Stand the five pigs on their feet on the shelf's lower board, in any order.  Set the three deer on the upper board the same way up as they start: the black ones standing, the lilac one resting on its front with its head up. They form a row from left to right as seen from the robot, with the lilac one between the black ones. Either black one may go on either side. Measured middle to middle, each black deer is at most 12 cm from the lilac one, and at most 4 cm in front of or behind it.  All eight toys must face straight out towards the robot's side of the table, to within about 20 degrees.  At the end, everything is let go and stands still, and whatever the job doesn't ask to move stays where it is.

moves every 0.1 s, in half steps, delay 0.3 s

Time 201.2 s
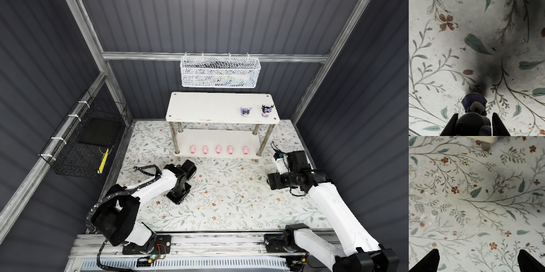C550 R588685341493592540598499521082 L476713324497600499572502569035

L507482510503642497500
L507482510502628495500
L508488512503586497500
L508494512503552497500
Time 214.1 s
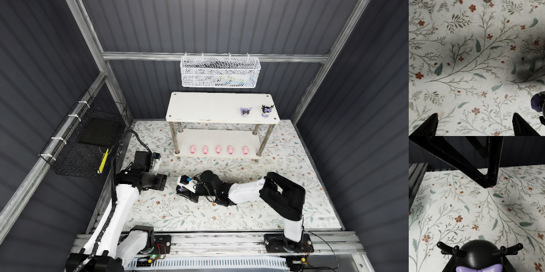C550 R475689336409537520521498598036 L449688338508590542598501479078

R556382571492540493500
R558380566493540494500
R560388556495540494500
R563394553495538494500
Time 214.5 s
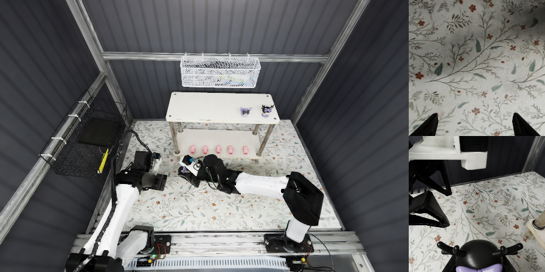C550 R479670349414537536538499592036 L449688338508590542598501479078

R565400547495538494500
R569402546495538494500
R581390547496544495500
R591378547497548497500
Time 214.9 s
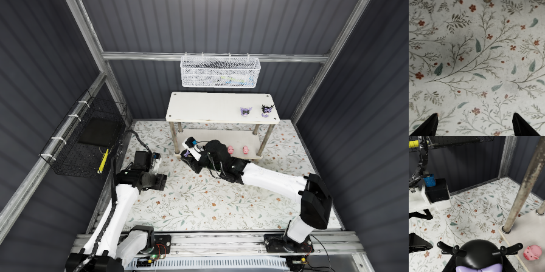C550 R484653357422538550553499585036 L449688338508590542598501479078

R606376549497552497500
R615380547497556497500
R614404543496554495500
R607430537493550494500
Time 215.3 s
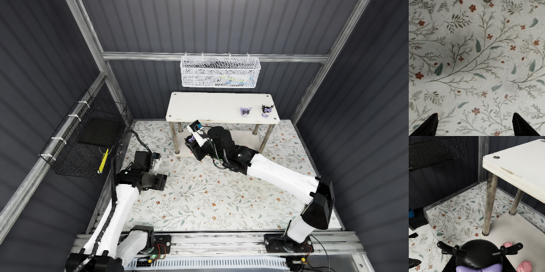C550 R492636365433538564569500572036 L449688338508590542598501479078

R601460538492550493500
R594478543491550491500
R589496552491552491500
R588502559491556491500
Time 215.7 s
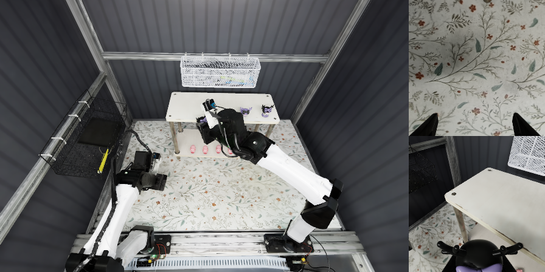C550 R505618371449536578584502554036 L449688338508590542598501479078

R592508564492558493500
R591510566493560494500
R575512545495546494500
R566518540495542494500
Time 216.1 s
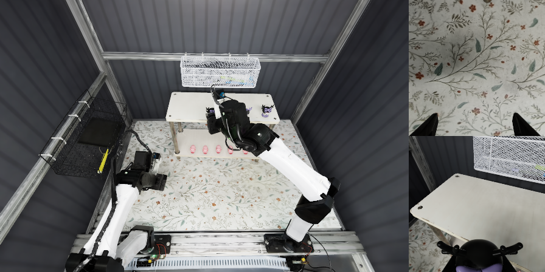C550 R514615380469538587595502532036 L449688338508590542598501479078

R561522534495538494500
R559520537498536496500
R553518529498530496500
R543520518498522496500
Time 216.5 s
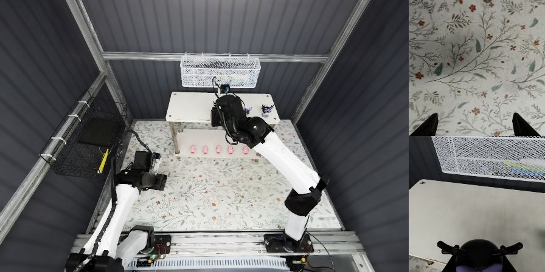C550 R521617387488540591599502513036 L449688338508590542598501479078

R534520511498516496500
R529524511498512495500
R527524512500510496500
R526514510501510497500
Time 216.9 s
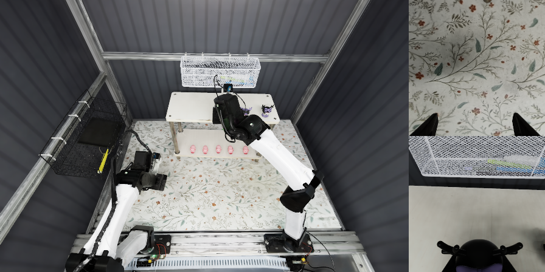C550 R524620390496540591600502504036 L449688338508590542598501479078

R527506507504510498500
R528492503505508502500
R528498505504508500500
R529496500504508500500
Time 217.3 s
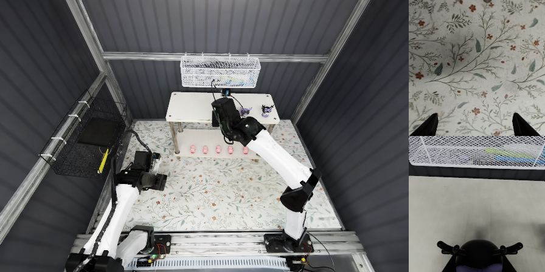C550 R524626392499543590600499502036 L449688338508590542598501479078

R530496498501506497500
R529496496501506497500
R529496496498506496500
R531496495498506496500
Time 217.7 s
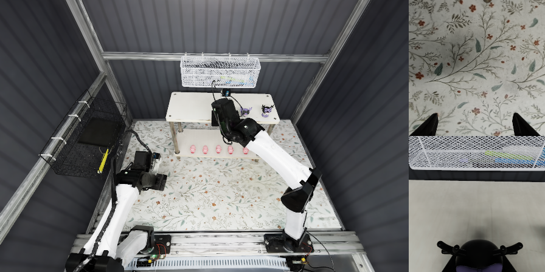C550 R524626393499540592600501501036 L449688338508590542598501479078

R531496495498506496500
R528496494498504496500
R521496493
R513496494
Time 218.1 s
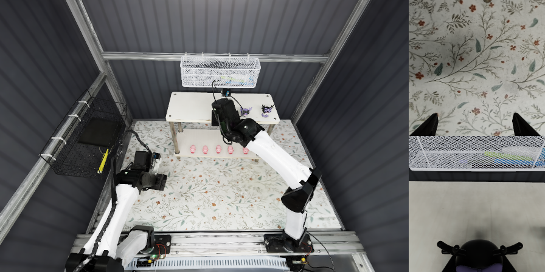C550 R525626394500540592600501500036 L449688338508590542598501479078

R505496496
R501496497
R501496497
R499496498
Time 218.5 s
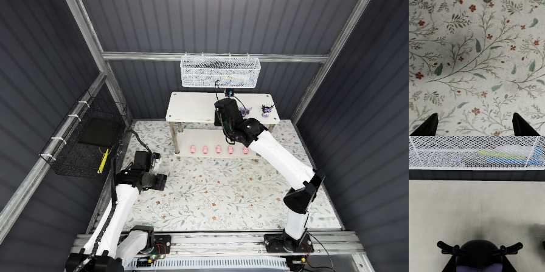C550 R528626393502541591600500498036 L449688338508590542598501479078

R497496499
R498496501
R498496501
R498496501
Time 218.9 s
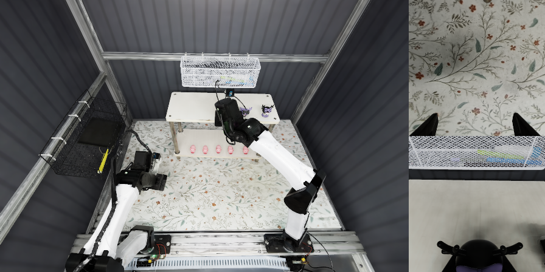C550 R528626393502541591600499498036 L449688338508590542598501479078

R498496501
R498496501
hold
R498496501500500500540
R498496501500500500540
R498496501501500502523
hold
R498504501
R498504501
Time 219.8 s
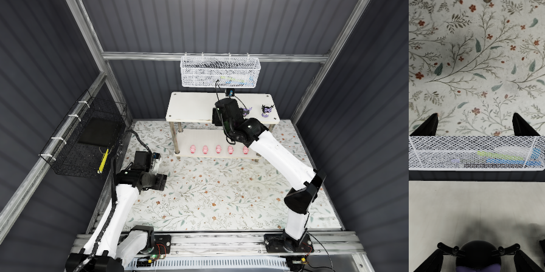C550 R528625393502541591600500498075 L449688338508590542598501479078

R497498493
R497492484
R499480470
R500470456
R501452434
R507440418
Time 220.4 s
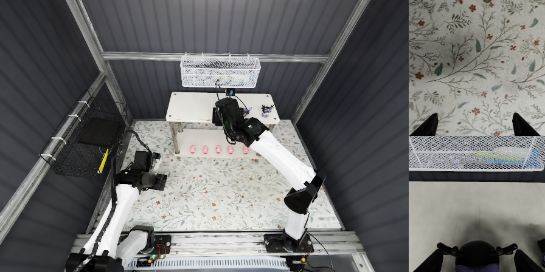C550 R528625392502541591600499498075 L449688338508590542598501479078

R512454409
R515478412
R515504425497506497500
R511520451496506495500
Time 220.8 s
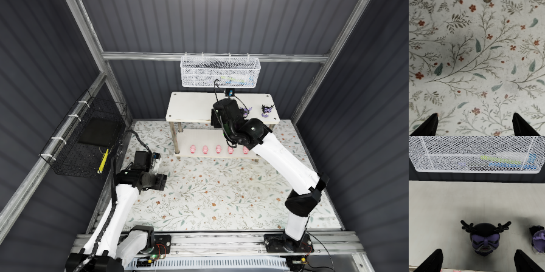C550 R526617381500540592600501500075 L449688338508590542598501479078

R506530464495506494500
R504532470495506494500
R503526468496504495500
R506518469
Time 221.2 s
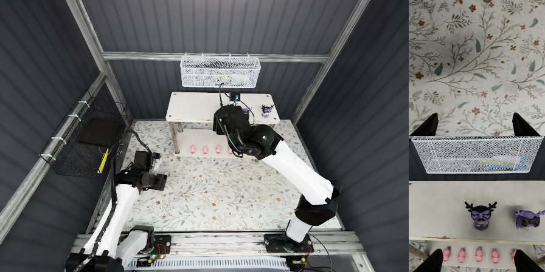C550 R528615371500539592600502499075 L449688338508590542598501479078

R508516474
R509514476
R506516480
R504520480496502495500
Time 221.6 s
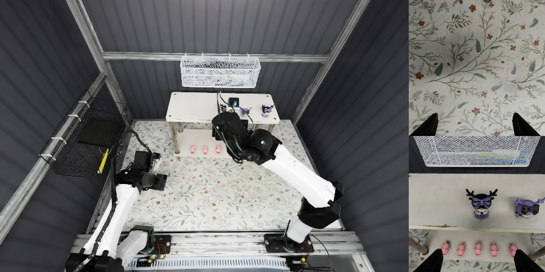C550 R527616367500540592600501499075 L449688338508590542598501479078

R504520480496502495500
R505520487496502495500
R504518489498502495500
R504516494498504495500
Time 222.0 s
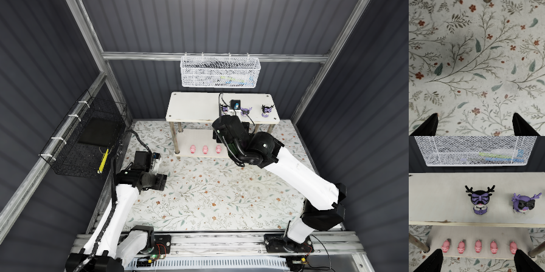C550 R528616364500540592600502499075 L449688338508590542598501479078

R505516496498502495500
R503514497
R503514497
R503512497
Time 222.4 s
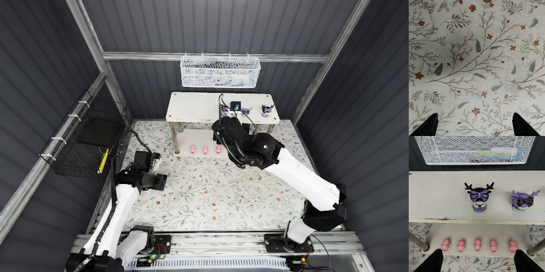C550 R528617364501540592600501499075 L449688338508590542598501479078

R501510497
R501504497
hold
hold
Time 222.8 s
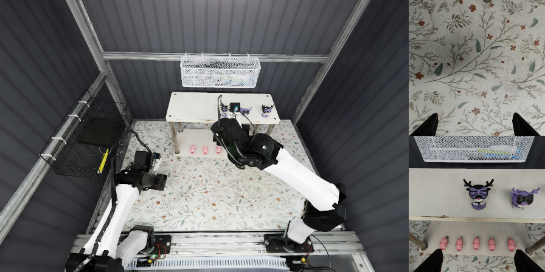C550 R528618363502541591600499498075 L449688338508590542598501479078

hold
hold
hold
hold
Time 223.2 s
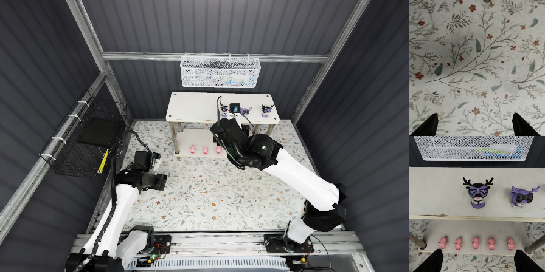C550 R528618363502541591600499498075 L449688338508590542598501479078

hold
hold
hold
hold
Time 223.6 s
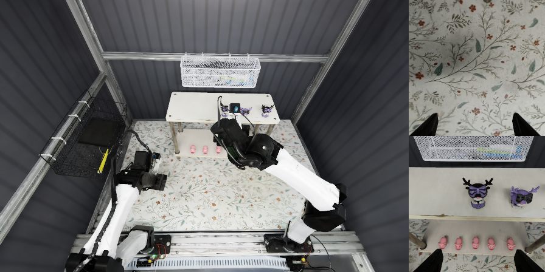C550 R528618363502541591600499498075 L449688338508590542598501479078

hold
hold
hold
hold
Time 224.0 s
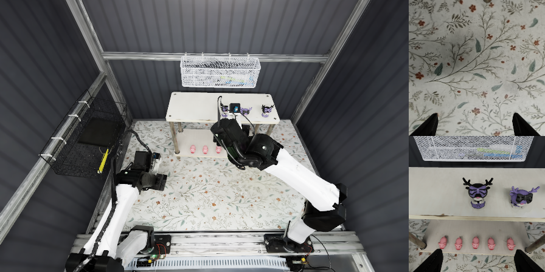C550 R528618363502541591600499498075 L449688338508590542598501479078

hold
hold
hold
hold
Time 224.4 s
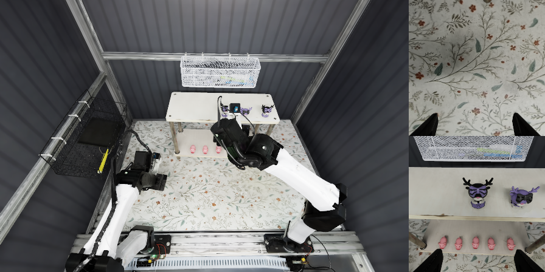C550 R528618363502541591600499498075 L449688338508590542598501479078

done
